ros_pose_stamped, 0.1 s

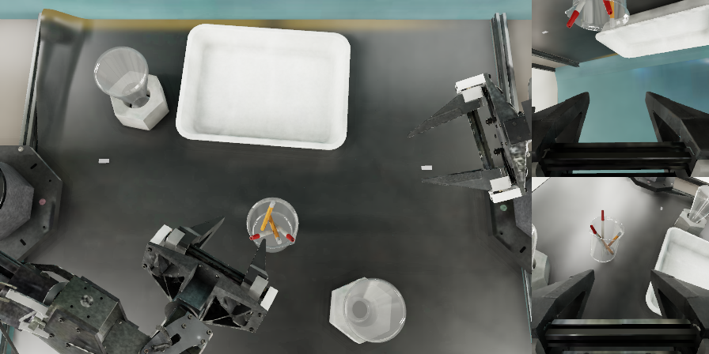R 30 -194 227, -19 89 -40, 93 30 22, 55. L -76 41 209, 69 -35 -64, 48 88 3, 55. Camera -161 -1 813, 26 1 -96, 2 -100 -1
right_pose: {position: {x: 0.0302, y: -0.1940, z: 0.2273}, orientation: {x: -0.442, y: -0.712, z: -0.393, w: 0.379}}
right_gripper: {position: 0.0550}
left_pose: {position: {x: -0.0761, y: 0.0411, z: 0.2093}, orientation: {x: 0.231, y: 0.875, z: -0.090, w: 0.416}}
left_gripper: {position: 0.0549}

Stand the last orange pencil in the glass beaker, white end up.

right_pose: {position: {x: 0.0303, y: -0.1940, z: 0.2273}, orientation: {x: -0.441, y: -0.712, z: -0.393, w: 0.379}}
left_pose: {position: {x: -0.0767, y: 0.0402, z: 0.2194}, orientation: {x: 0.228, y: 0.877, z: -0.100, w: 0.411}}
left_gripper: {position: 0.0554}
